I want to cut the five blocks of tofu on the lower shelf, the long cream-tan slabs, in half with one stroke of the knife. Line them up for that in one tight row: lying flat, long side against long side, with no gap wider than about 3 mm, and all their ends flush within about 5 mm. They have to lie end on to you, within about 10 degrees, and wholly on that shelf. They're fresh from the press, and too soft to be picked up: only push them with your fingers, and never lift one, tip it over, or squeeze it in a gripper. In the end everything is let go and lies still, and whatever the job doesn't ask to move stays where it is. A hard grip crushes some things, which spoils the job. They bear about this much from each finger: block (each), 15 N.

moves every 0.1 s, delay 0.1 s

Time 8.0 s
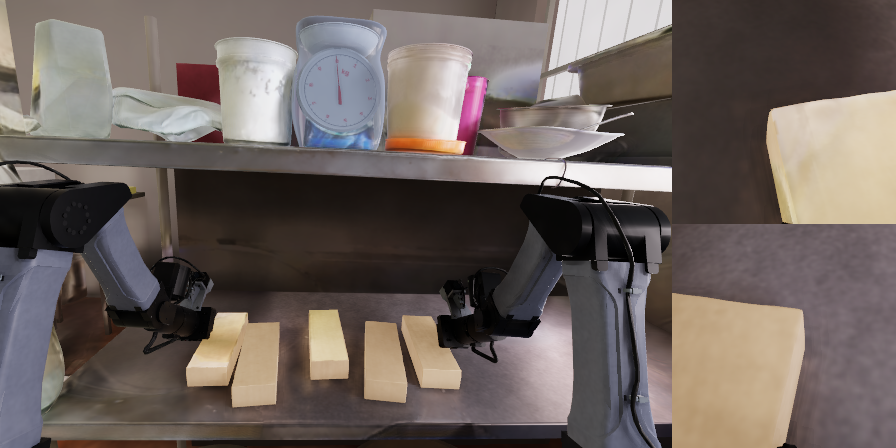C512 R565604428477559577597510521000 L428603426517559579598490486000

R484506493496493504500 L513509487495506497500
R491506494497496503500 L511508489495505498500
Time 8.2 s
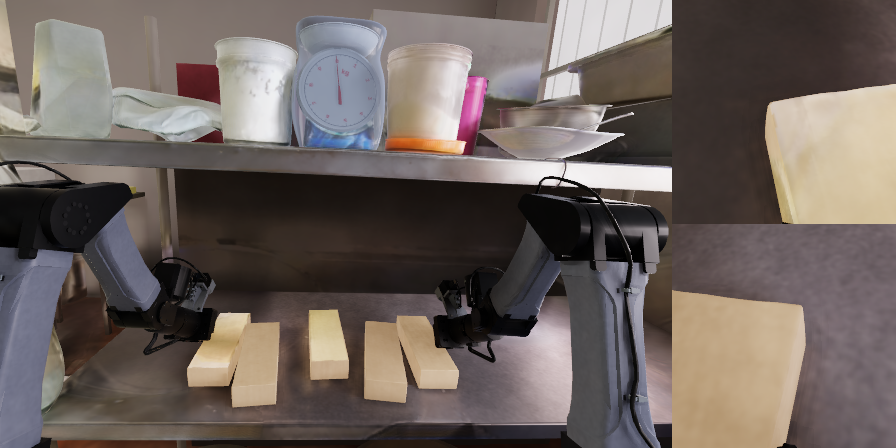C512 R563604428474559576596511524000 L429604425519559579598489484000

R495506495497498502500 L509506492496504498500
R496505495497498501500 L507505492496503498500
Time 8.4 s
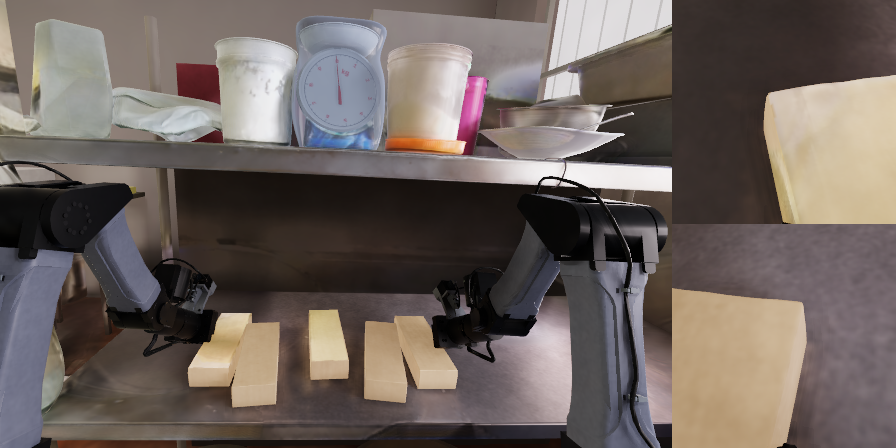C512 R562605427472559575596512526000 L430604424520559578598489483000

R496505495497498501500 L507505493496503498500
R496505495498498501500 L507505493497503498500
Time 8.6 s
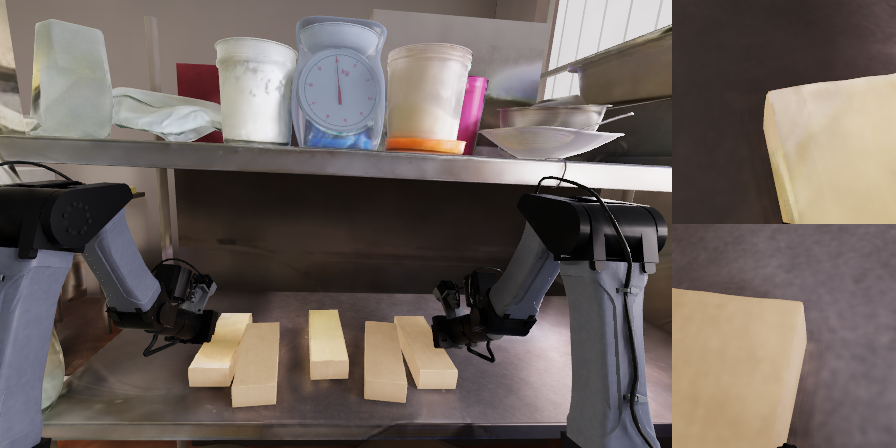C512 R561605427471560575596513527000 L430605424521560577598488483000

R497505496 L506504494497502499500
R498505496 L505504494497502499500
